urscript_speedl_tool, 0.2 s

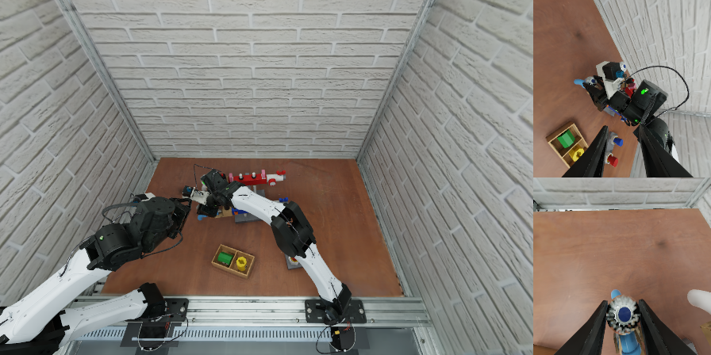R -268 768 484, -67 72 15, 14 -7 99, 39. L -252 584 370, 16 53 83, 46 -79 42, 38. Camera 889, 0 77 64, 100 0 0

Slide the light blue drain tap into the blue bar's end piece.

speedl(in_tool([-0.059, -0.025, 0.036, 0.07, -0.06, 0.00]), a=5) # right
rq_move(255) # right
speedl(in_tool([0.000, 0.000, 0.000, 0.00, 0.00, 0.00]), a=5) # left
rq_move(144) # left
